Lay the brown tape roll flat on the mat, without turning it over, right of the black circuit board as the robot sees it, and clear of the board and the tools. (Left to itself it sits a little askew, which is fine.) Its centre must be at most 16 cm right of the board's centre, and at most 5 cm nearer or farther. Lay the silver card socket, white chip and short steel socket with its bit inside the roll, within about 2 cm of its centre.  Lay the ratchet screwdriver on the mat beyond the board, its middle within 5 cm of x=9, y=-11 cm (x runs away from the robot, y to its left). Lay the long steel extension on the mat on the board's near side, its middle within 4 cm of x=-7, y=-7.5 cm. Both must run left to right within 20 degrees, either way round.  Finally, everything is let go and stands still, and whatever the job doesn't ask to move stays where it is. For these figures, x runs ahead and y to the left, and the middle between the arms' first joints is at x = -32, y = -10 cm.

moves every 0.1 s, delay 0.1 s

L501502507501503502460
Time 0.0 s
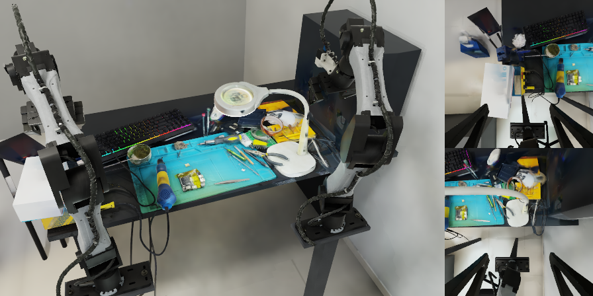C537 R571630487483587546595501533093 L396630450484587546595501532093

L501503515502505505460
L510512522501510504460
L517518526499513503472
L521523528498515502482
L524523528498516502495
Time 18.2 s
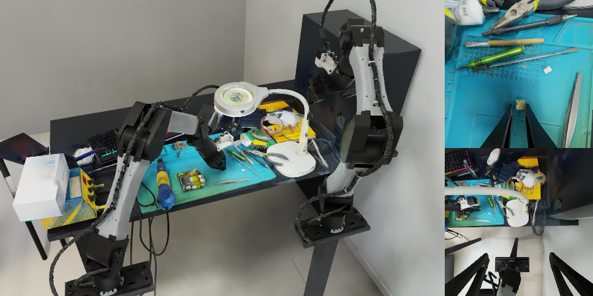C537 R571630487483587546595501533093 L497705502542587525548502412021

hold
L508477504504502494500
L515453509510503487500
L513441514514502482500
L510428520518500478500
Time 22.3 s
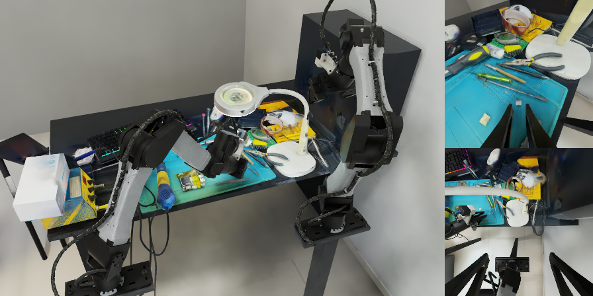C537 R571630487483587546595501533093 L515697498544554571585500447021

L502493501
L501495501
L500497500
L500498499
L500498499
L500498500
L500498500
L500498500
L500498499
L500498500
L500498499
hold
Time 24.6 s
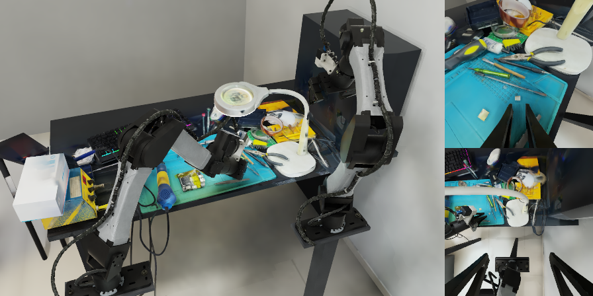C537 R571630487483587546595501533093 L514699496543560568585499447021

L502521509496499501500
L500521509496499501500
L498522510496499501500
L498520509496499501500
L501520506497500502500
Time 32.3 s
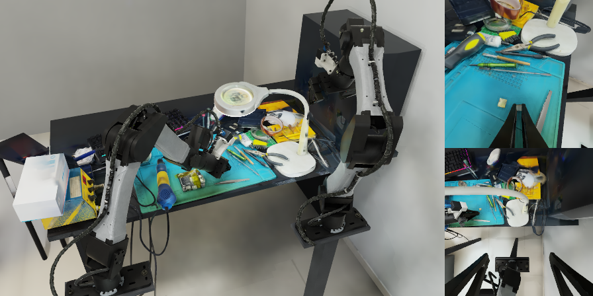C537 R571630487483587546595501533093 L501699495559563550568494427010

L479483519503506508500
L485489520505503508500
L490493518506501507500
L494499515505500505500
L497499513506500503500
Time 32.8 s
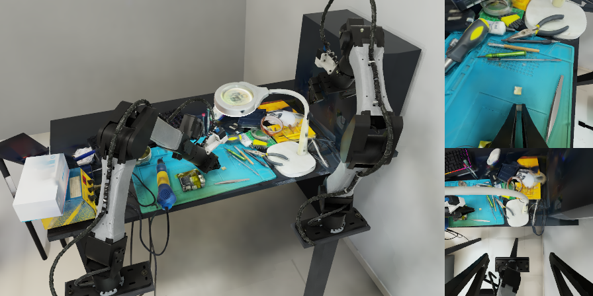C537 R571630487483587546595501533093 L493701497556572541563495422010

L500495515508499501500
L502490516509499500500
L503490516509499500500
L504492516509499500500
L504495515509499500500
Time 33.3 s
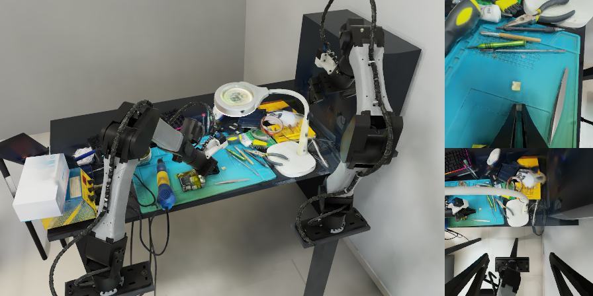C537 R572630487483587546595501533093 L493704496555574538561495421010

L503498514508498500500
L501498513507498501500
L500497511506498501500
L499497510506498502500
L499497510506498502500
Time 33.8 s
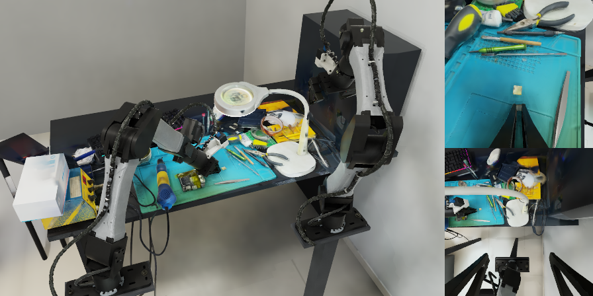C537 R572630487483587546595501533093 L494704497556573539561496421010

L499498510506498502500
L499497510505498502500
L499497509505498501500
L499497507504498501500
L499497506503498501500
L499497504
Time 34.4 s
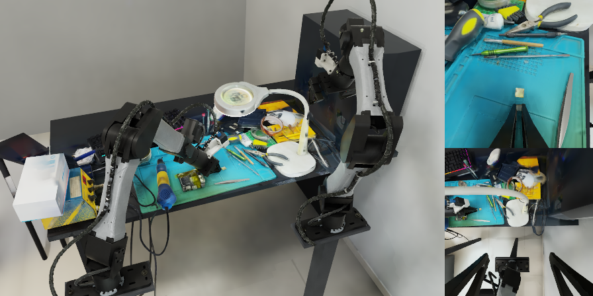C537 R572630487483587546595501533093 L494704499555572542561499421010

L499497503
L499497502
L500498501
L501498500
L501498500
L501498500
L501498500
L501498500
L500498501
L500498501
hold
L501498500
L501498500
L500498501
L500498501
L500498500500500499514
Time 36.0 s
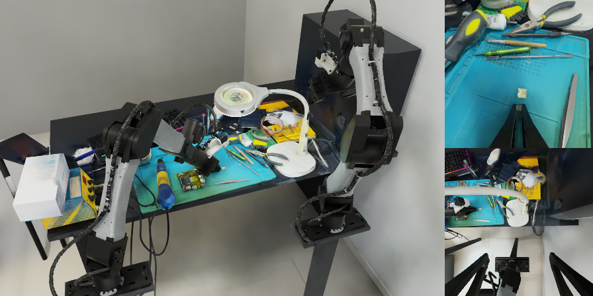C537 R572630487483587546595501533093 L493705499554572543562501422010

L501498500500500499508
L501498500
L501498500
hold
L501498500
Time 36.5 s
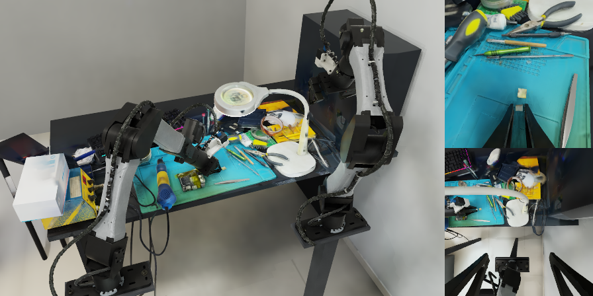C537 R572630487483587546595501533093 L494704499554572543563500422018

L501498500
L501498500
L501498500
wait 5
L502485495500502498522
L503472491500503496522
L499457499503506498512
L494447509507509501500
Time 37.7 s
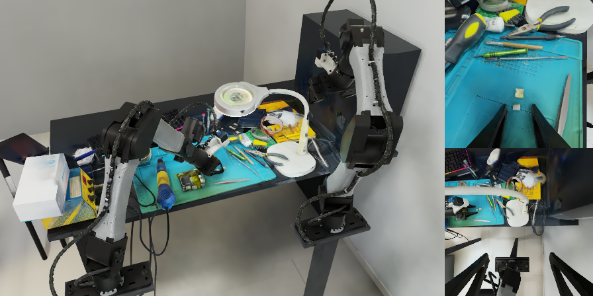C537 R572630487483587546595501533093 L494700498557571542561498421039

L496464524508512505500
L499485535507514509500
L501504527503513509500
L502518523501514511500
L501520521500514512500
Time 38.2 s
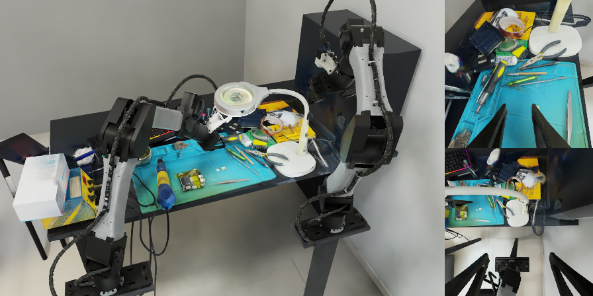C537 R572630487483587546595501533093 L496686512560567544551511415039

L500510519502512509500
L501502523504512508500
L501502524504512508500
L504502531506512507500
L502506527506510507500
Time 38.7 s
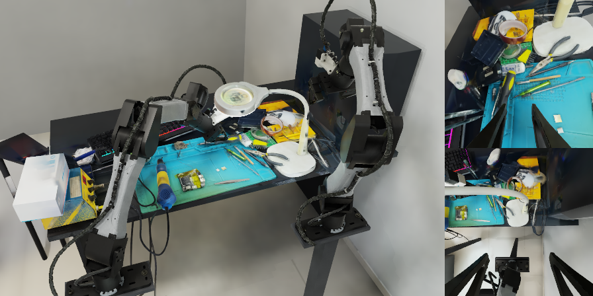C537 R572630487483587546595501533093 L499684524560568542538522410039

L500509520504508506500
L499514516503506504500
L498517515503504503500
L497520513502502502500
L496519512
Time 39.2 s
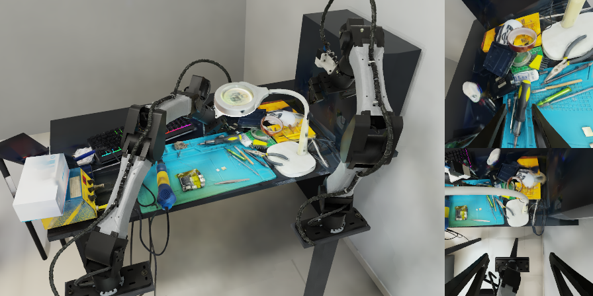C537 R572630487483587546595501533093 L501683533561566544531531410039

L498517507
L498515503
L499515500499501502500
L500518498498501503500
L500519496498501504500
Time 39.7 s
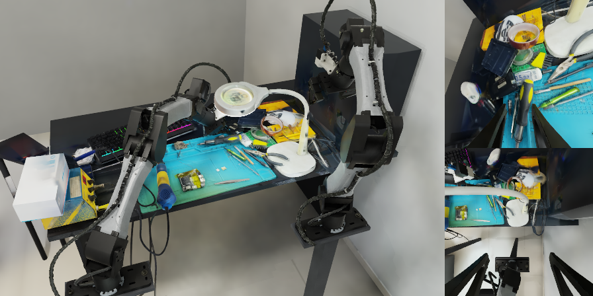C537 R572630487483587546595501533093 L501686535561566544530532410039

L500519497498501503500
L498519498498501503500
L497519498498500503500
L497519498498500503500
L497518498498500503500
L498516499499500503500
L498514500499500503500
L498513500
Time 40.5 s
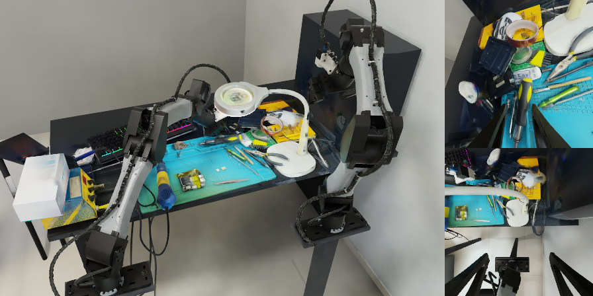C537 R572630487483587546595501533093 L500688535560567543530532410039

L499510500
L499503500
L500498500
L501497499
L501497499
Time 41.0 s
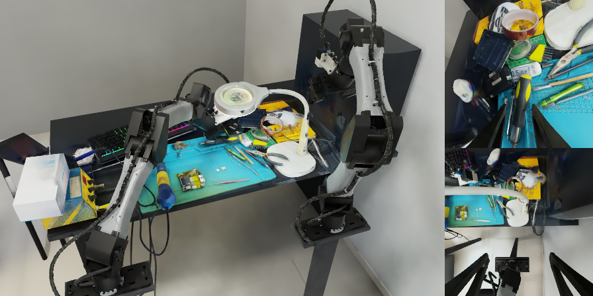C537 R572630487483587546595501533093 L500691535559569543529531410039

L501497499
L501497499
L501497499
L500497499
L500497500
L500497500
L500497500
L500497500
L500497500
L500497500
L500497500
L500497500
L503494505503501499500
L505491509505501498500
L508501510505502497500
L510510509503503497500
L511519507502504497500
L508526504500503499500
L505526501
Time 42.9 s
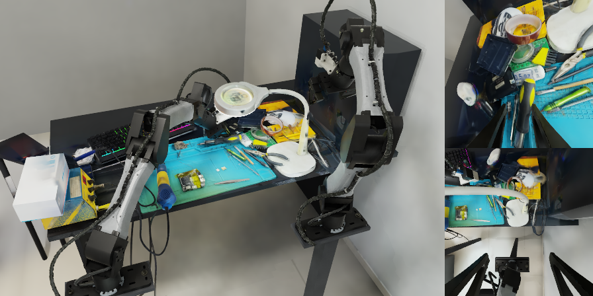C537 R572630487483587546595501533093 L501691537560567544529533410039

L503521502499502500500
L502519502
L501522501
L501521501498501500500
L500520501
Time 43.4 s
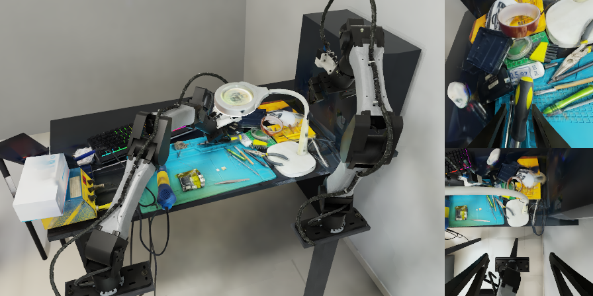C537 R572630487483587546595501533093 L502696537560568543528532410039

L500521501
L500518501
L501517501
L501516501
L501517500
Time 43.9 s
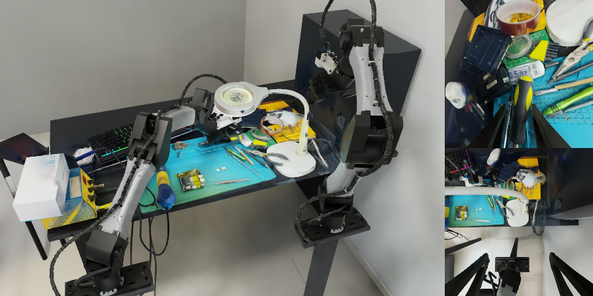C537 R572630487483587546595501533093 L502697537560568543528532410039

L500517500
L500517500
L501515499
L501510499
L501504499
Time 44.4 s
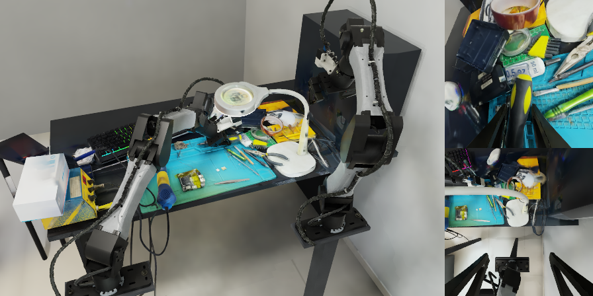C537 R572630487483587546595501533093 L502701537560568542528531409039

hold
L501497500
L500498500
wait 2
L500498500
L500498500
L500498500
L500498500
L499498500
L499498500
L500498500
L500497501
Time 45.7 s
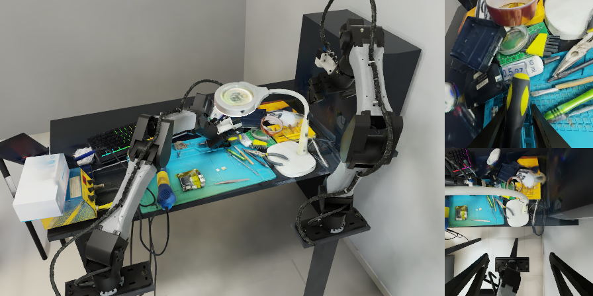C537 R572630487483587546595501533093 L502702536561568541527531409039

L500496501
L500496501
L501497501
L500496501500500501461
L500496501500499501461
L500500498498499501473
L500499500500499500473
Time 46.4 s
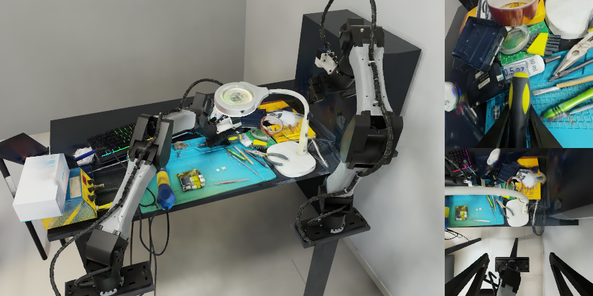C537 R572630487483587546595501533093 L502702537560568541527531409028

L500499501500499500473
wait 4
L498488495498499500490
L497477489497498501490
L493462477496498501490
L490449465496499502490
L480454464495499502490
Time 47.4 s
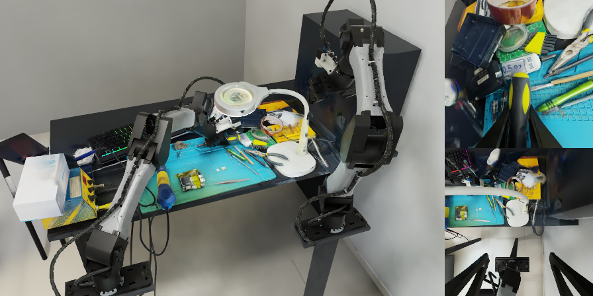C537 R572630487483587546595501533093 L500699533558572539528527408028

L473462473498499502490
L465478478497498503490
L467492484496498503490
L463498483495498504490
L462496481496498504490
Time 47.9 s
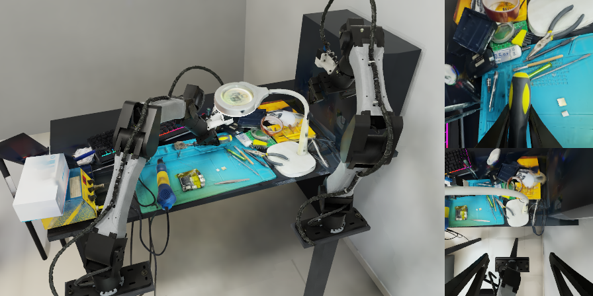C537 R572630487483587546595501533093 L491692521554578533530519407028

L465491479497499504490
L468490489502499502490
L472493500507499500490
L480495504508499500490
L490500505507501500490
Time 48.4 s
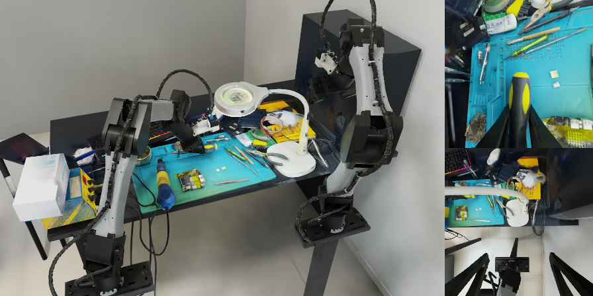C537 R572630487483587546595501533093 L477697513548583529534513407028

L499499506506502499490
L503500505505503499490
L503504503504503499490
L503508501502503500490
L502511500501503500490
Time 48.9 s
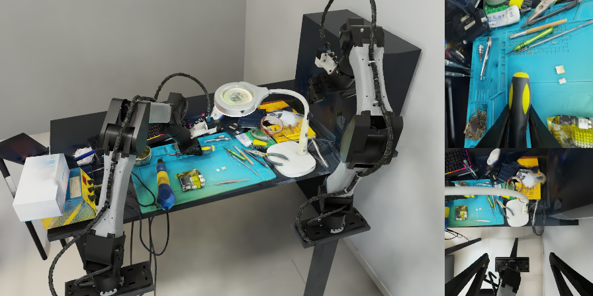C537 R572630487483587546595501533093 L477697514548582531534515407028

L501514499
L502516498
L502519498500503500490
L502518498499503500490
L502515499
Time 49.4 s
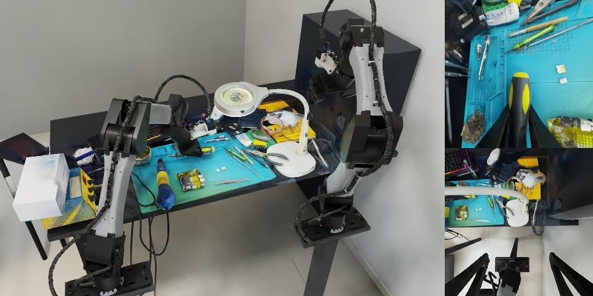C537 R572630487483587546595501533093 L477699514548582530534514407028

L502511499
L502508500501503500490
L502507500501503500490
L502506500
L502505499
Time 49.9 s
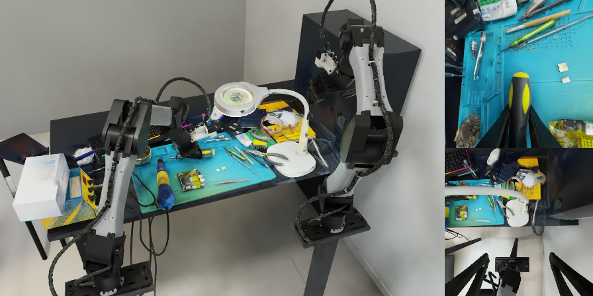C537 R572630487483587546595501533093 L477701514548583530533514407028

L502503499
L502501499
L502501499
hold
hold
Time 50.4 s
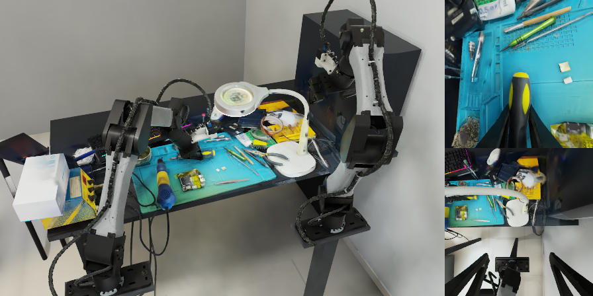C537 R572630487483587546595501533093 L477702514548582530532515406028

hold
L500500499500500500521
L500500499500500500521
L500500499500500500518
L498501498
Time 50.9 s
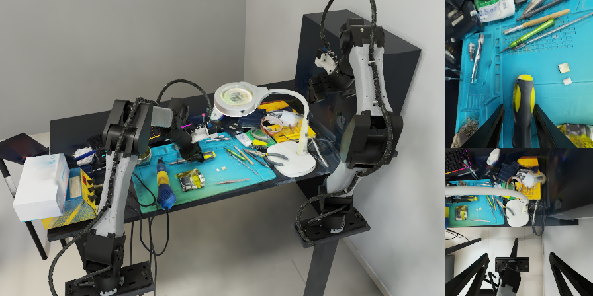C537 R572630487483587546595501533093 L478702514549582530531515406047

L498501498
L498501498
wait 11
L499498501
L499498501
L500498501
L500498501
L500498501
L500498501
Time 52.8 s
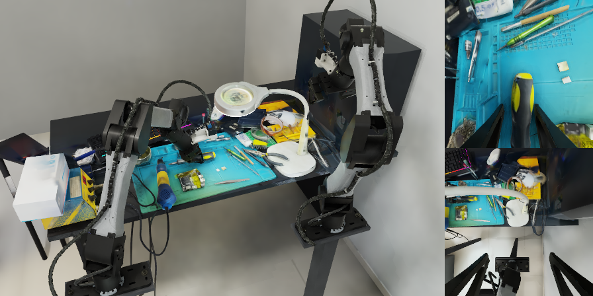C537 R572630487483587546595501533093 L478703514549582529531514406047

L500498501
L500498501
L500498501
L500498501
L500498501
L501498501
L501498501
L500498501
L499482497499499500500
L499465492
L501445499504501499500
L505429510510502497500
L513447526515504495500
L519474532517507495500
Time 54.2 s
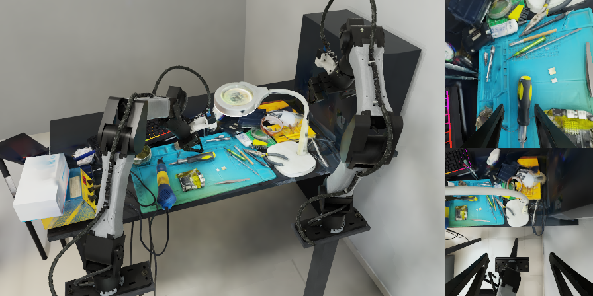C537 R572630487483587546595501533093 L478684516550579535531522407047

L517498524511507496500
L520509526512509496500
L522513530515511496500
L521520532514511497500
L519524529512510498500
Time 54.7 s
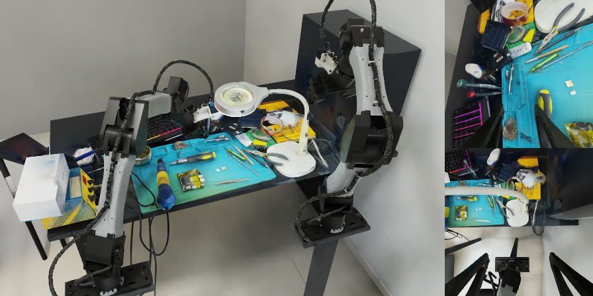C537 R572630487483587546595501533093 L483683526555571543524536410047

L516523523509508498500
L510523516505506498500
L507521512502504499500
L505520511
L503520510
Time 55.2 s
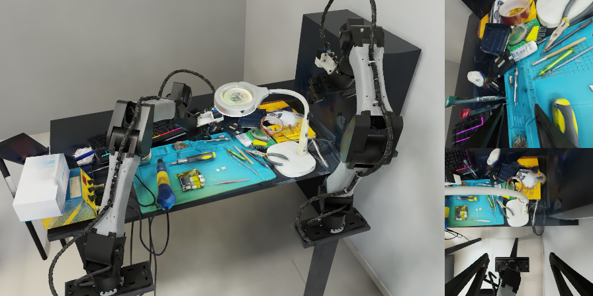C537 R572630487483587546595501533093 L485688531557569545519542411047

L502522508499501499500
L502522507
L502521507
L501521507499500499500
L501519507
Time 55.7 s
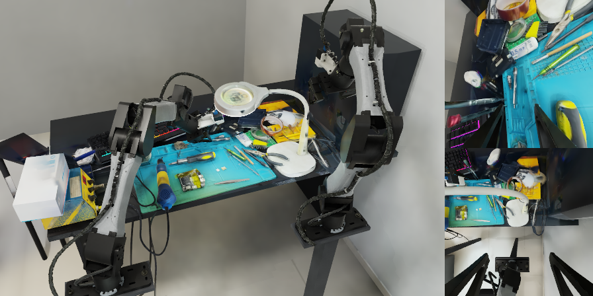C537 R572630487483587546595501533093 L485692532557569544518542411047

L501516507
L501514507
L501513506
L501514506
L501515505
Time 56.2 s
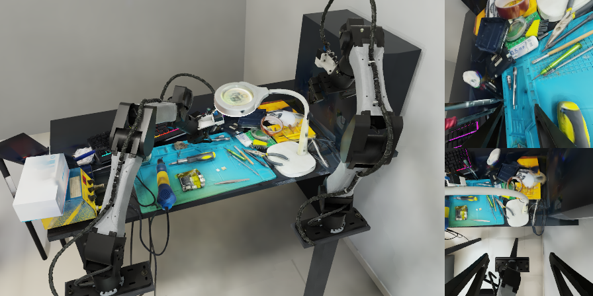C537 R572630487483587546595501533093 L485692532557569544518542411047

L500513504
L500508502
L500500502
L500496502
L501496501
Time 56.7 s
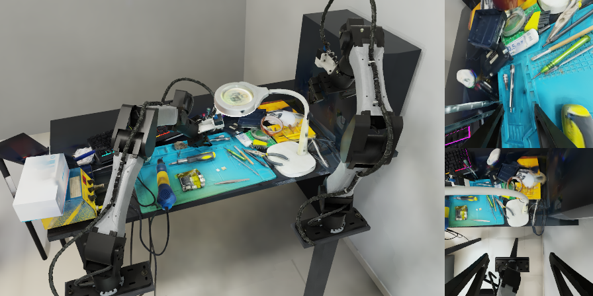C537 R572630487483587546595501533093 L485697533557569544518541411047

hold
hold
hold
L496507499497497502468
L492514499493493504468
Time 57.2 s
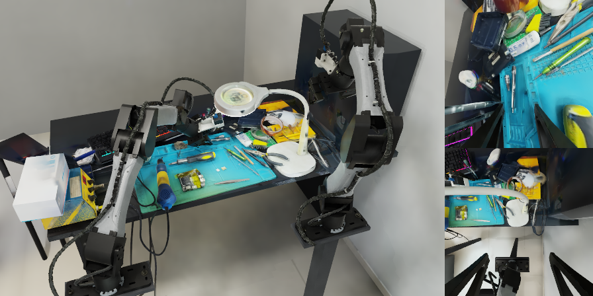C537 R572630487483587546595501533093 L485696533558569544518541411033

L498518502493492505483
L503522505493493505500
L504521502494494505500
L503521502495496504500
L503519502496497503500
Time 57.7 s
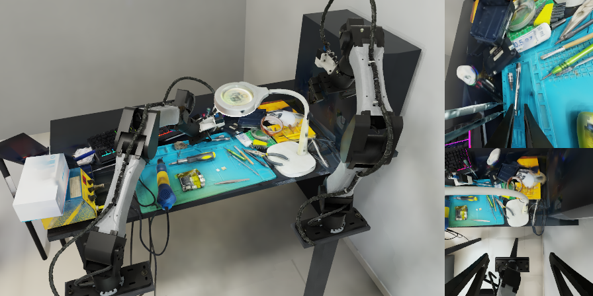C537 R572630487483587546595501533093 L485699537554571545523539411016

L503515505498497503500
L500515505498497503500
L498513504498498502500
L497512504499499502500
L496512503499499501500
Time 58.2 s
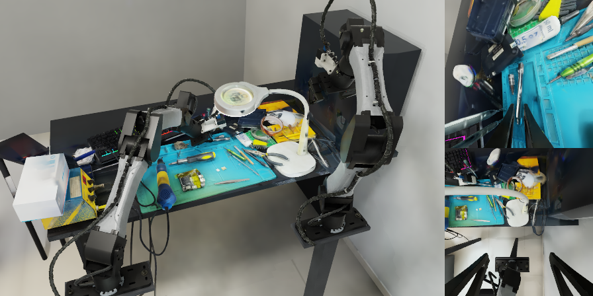C537 R572630487483587546595501533093 L486702540554571546524540411016

L497512503
L497510502
L497507502
L497506499
L497506499
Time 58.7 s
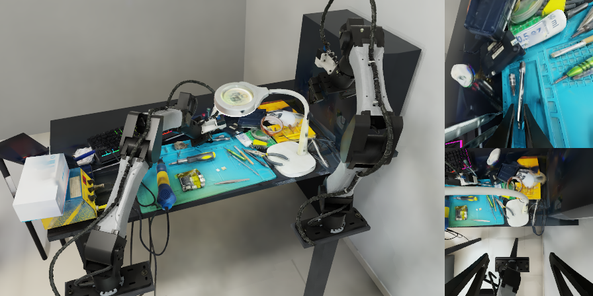C537 R572630487483587546595501533093 L486703541553570547524540412016

L498507498
L498507498
L498506498
L498505498
L498504498
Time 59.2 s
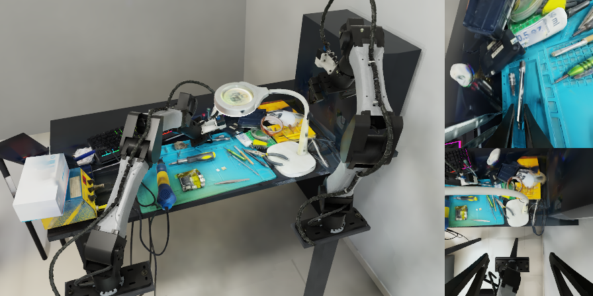C537 R572630487483587546595501533093 L486704541553571546524540411016

L498504499
L498503499
L499503499
L499503499
L499503499
L499503499
L499503499
L499503499
L499503499
L499503499
L499503499
L499503499
L499503499
L499503499
L499503499
L499503499
L499503499500500501484
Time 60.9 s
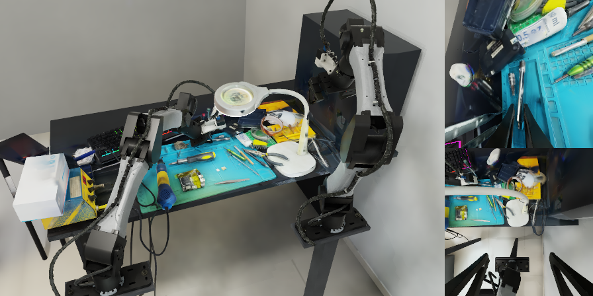C537 R572630487483587546595501533093 L486704541553571546524539411016

L499503499500500501484
L500501499501500500493
L500501499500500500494
L500501499500499500494
L500501498
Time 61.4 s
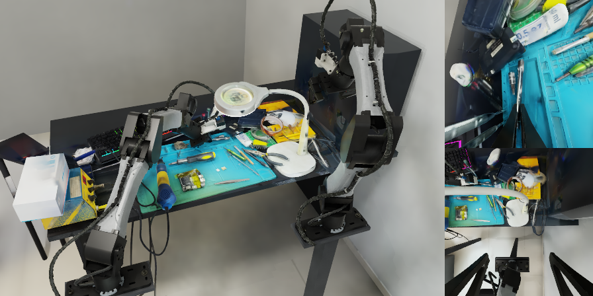C537 R572630487483587546595501533093 L485704541553571546524540412007

L500501498
L501501497
L501501497
L501501497
L501501497
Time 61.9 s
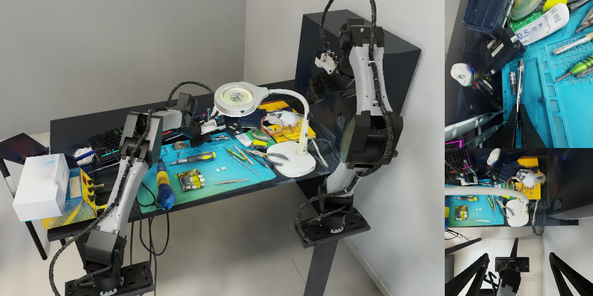C537 R572630487483587546595501533093 L485704541553571547524541412007

L501501497
L501501497
L500477496501498500494
L498453496502496500494
L505433484504497498494
L514413476507499496494
L516415484510500494494
L518421500514501493494
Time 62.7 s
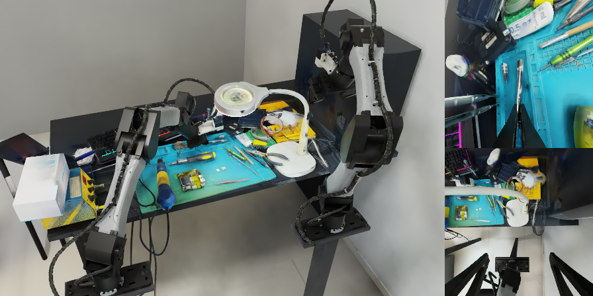C537 R572630487483587546595501533093 L483697533548575545525537411007

L511436494510500493494
L503450479505498494494
L499449468502497494494
L503440483507498493494
L504433486510498492494
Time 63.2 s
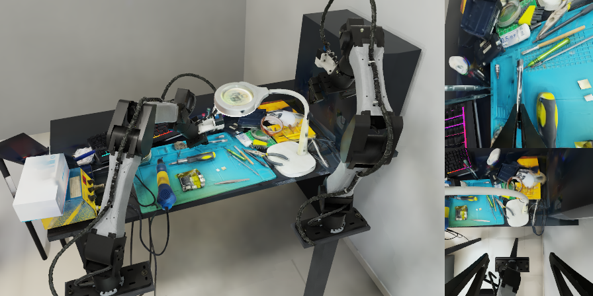C537 R572630487483587546595501533093 L482692522548577542527533410007

L503438480509497492494
L500445469506497492494
L504446482508498492494
L506449483509498492494
L507456478508498492494
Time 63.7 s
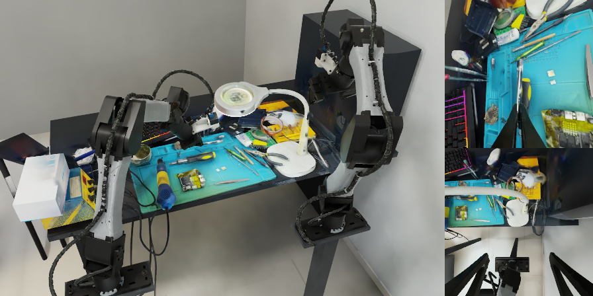C537 R572630487483587546595501533093 L479685511547577543532530410007

L505463467506498492494
L507460481508498492494
L508461485510498492494
L508467483510498492494
L506475473508498492494
